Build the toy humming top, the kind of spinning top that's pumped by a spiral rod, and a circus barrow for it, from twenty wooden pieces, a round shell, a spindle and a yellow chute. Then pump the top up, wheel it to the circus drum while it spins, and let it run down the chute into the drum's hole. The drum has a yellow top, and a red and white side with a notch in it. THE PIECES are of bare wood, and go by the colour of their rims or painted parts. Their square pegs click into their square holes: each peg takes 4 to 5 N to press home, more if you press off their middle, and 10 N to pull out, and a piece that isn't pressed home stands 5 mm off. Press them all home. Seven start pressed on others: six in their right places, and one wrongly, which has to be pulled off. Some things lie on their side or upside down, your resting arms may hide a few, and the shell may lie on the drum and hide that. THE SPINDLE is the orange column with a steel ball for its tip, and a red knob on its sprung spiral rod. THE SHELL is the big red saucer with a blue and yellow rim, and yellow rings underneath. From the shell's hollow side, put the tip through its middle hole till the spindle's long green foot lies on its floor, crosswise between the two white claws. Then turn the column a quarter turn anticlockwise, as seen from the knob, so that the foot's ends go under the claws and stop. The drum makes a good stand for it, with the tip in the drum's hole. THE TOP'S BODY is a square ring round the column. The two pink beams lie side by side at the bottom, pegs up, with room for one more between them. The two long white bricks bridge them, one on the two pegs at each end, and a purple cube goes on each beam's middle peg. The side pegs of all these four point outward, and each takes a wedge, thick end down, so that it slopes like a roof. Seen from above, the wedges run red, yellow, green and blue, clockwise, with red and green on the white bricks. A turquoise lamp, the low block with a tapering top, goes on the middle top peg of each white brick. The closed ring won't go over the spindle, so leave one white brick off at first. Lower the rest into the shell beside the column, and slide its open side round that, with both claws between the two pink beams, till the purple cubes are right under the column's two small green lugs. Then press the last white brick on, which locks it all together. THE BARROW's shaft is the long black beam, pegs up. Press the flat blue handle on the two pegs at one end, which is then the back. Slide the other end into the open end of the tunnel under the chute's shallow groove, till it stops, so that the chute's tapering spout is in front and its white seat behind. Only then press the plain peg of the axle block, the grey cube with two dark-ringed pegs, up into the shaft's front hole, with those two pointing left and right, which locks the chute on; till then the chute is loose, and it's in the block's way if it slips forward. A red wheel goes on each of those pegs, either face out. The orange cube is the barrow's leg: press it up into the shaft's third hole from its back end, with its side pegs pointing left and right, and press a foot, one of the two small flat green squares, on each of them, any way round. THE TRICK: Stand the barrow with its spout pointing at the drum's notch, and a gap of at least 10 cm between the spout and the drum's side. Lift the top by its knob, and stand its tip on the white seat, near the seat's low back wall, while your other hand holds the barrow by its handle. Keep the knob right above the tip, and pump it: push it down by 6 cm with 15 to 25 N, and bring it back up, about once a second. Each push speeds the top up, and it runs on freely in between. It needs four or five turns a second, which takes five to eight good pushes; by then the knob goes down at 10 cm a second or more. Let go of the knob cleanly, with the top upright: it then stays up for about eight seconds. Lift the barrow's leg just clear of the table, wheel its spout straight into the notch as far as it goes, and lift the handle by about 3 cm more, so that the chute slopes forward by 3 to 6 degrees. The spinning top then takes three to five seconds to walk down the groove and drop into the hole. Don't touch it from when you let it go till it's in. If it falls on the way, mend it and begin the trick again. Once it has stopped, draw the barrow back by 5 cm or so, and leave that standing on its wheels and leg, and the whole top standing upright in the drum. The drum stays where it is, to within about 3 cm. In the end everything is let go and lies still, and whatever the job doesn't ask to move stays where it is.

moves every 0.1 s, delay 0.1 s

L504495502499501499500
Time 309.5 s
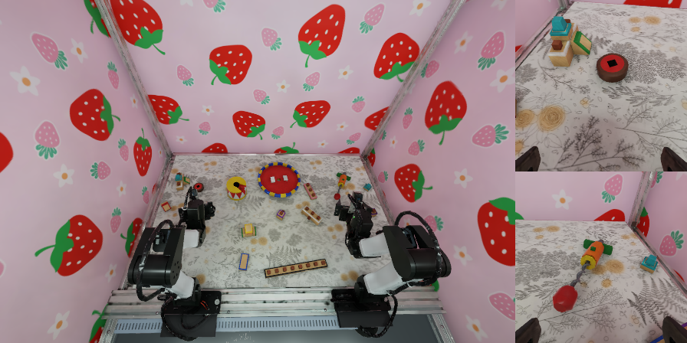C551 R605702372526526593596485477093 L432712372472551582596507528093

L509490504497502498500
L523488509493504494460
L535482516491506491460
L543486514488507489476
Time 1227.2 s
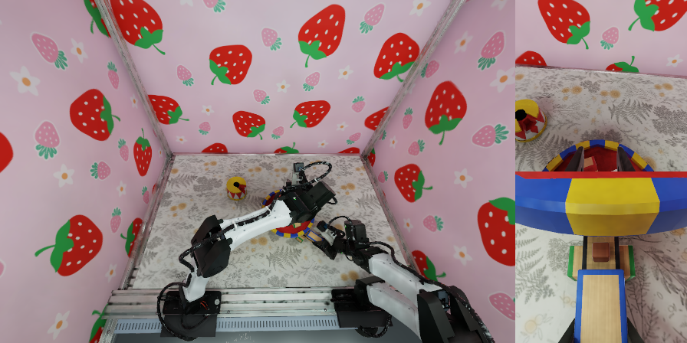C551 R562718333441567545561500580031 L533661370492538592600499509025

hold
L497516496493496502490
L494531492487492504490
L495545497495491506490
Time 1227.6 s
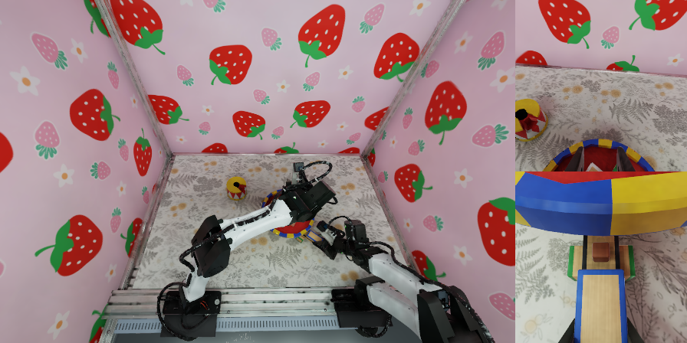C551 R562718333441567545561500580031 L533661369490541591599499511025

L495559500505491508490
L492563501512494509490
L493569500512497509490
L494545499497503506490
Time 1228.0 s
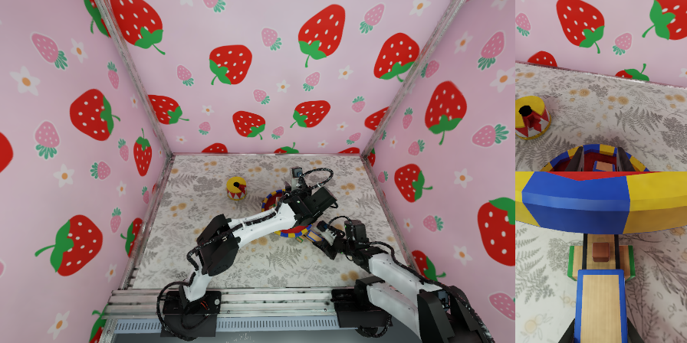C551 R562718333441567545561500580031 L530666370480527594597495522025

L497521499484508504490
L502494493483512504490
L503465489490511501490
L500483491489503501490
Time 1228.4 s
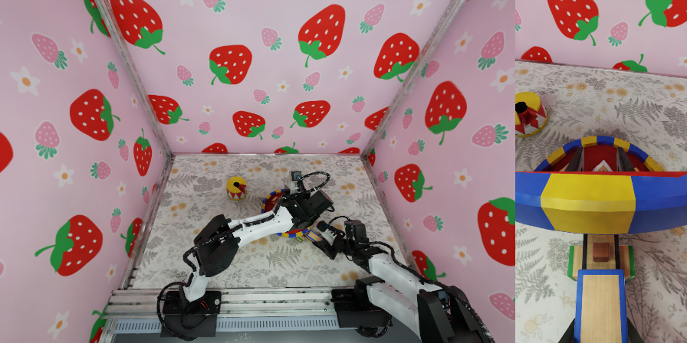C551 R562718333441567545561500580031 L532669369487536593599500514025

L497508493484496504490
L496535499493493506490
L497561502503493510490
L491573501510494512490
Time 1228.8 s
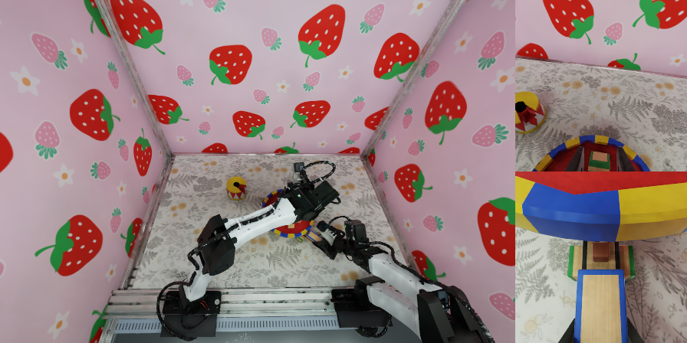C551 R562718333441567545561500580031 L533663370486538592599496517025

L491579501510497512490
L496573499502500512490
L499546497488506510490
L500517496477511508490
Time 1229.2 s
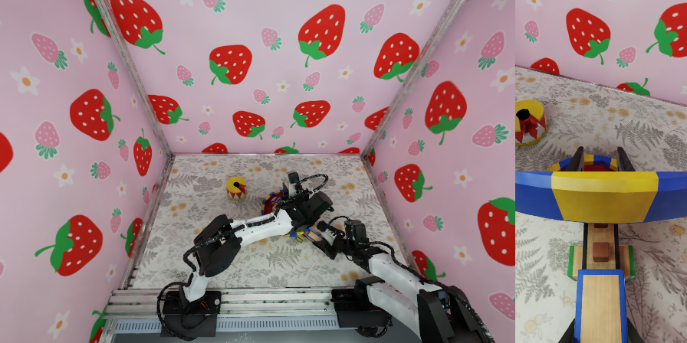C551 R562718333441567545561500580031 L530670371480524595597492522025

L502489491480513506490
L503461488489512501490
L498484489488504502490
L496511491484497504490
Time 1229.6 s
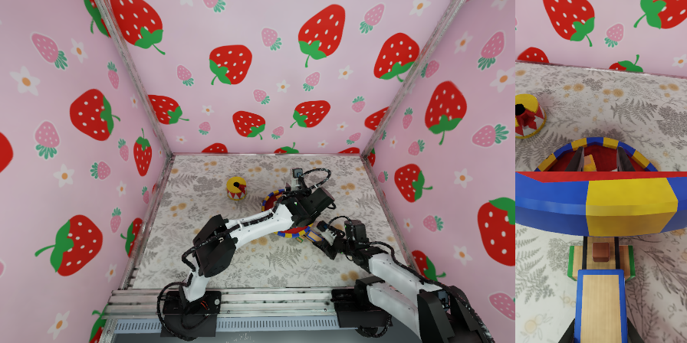C551 R562718333441567545561500580031 L532664369490538592599499511025

L497537498493493507490
L497559503504492510490
L492571502510494511490
L491576502511496511490
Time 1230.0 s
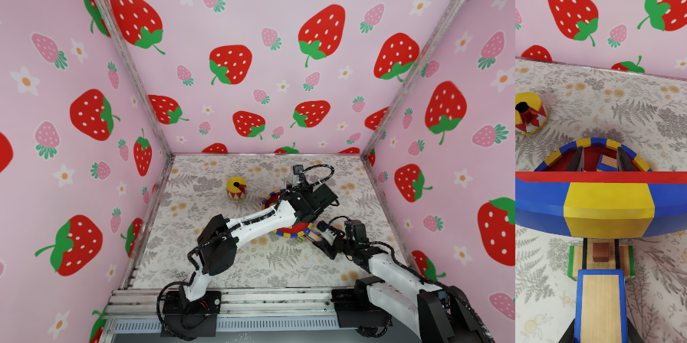C551 R562718333441567545561500580031 L532665370482532593598495520025

L496570499503500511490
L499542497489506509490
L500514496478511507490
L501486492481513505490
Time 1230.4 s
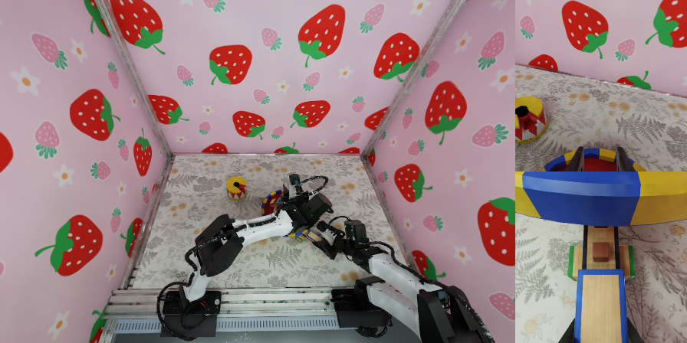C551 R562718333441567545561500580031 L531673370483530594598499518025

L503458488490512500490
L498480489488503501490
L496507492484496504490
L497535499494493506490
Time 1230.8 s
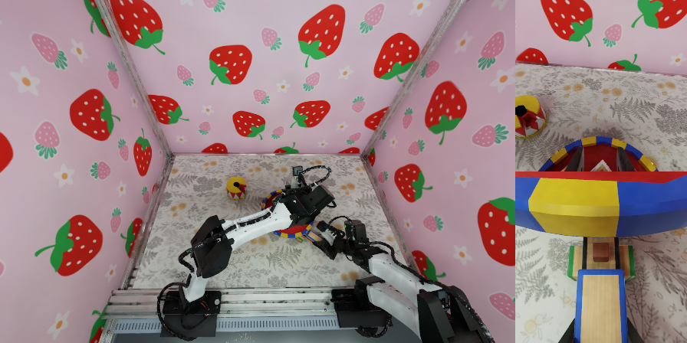C551 R562718333441567545561500580031 L533662369490539592599498511025

L496562502503492511490
L491573501510494512490
L491580501510496512490
L496573498502500512490
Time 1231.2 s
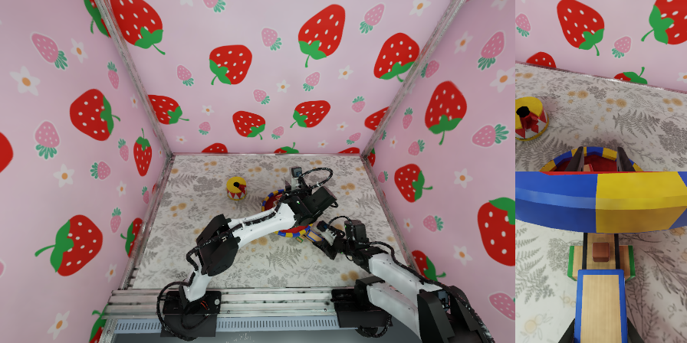C551 R562718333441567545561500580031 L530666371480525595597492523025

L499545497489506510490
L500516496478511507490
L501488491480513505490
L503458487489512501490
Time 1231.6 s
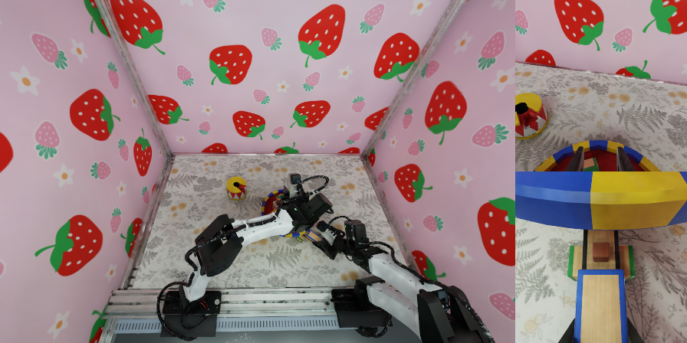C551 R562718333441567545561500580031 L532671370486534593599500515025

L499480489488504501490
L496509492484496504490
L496538499493493507490
L496563502503492511490
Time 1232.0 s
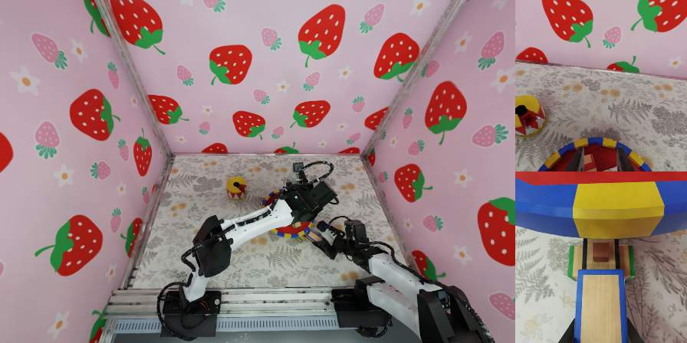C551 R562718333441567545561500580031 L534662369489541590599497514025

L491572501510494512490
L491577501510497511490
L496571498503500511490
L499542497489506509490
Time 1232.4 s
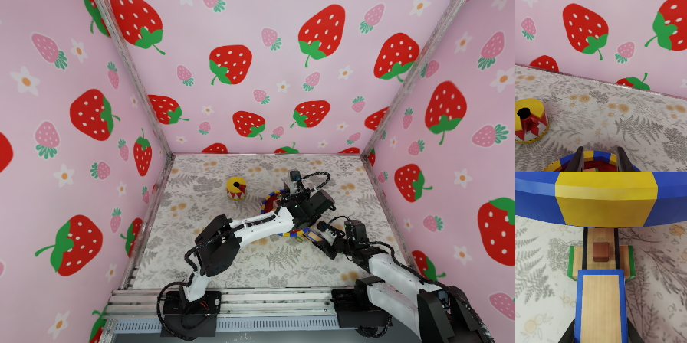C551 R562718333441567545561500580031 L530667371479524595597492523025

L500513497478511506490
L502484492481513504490
L503457488490512500490
L498480488489503501490
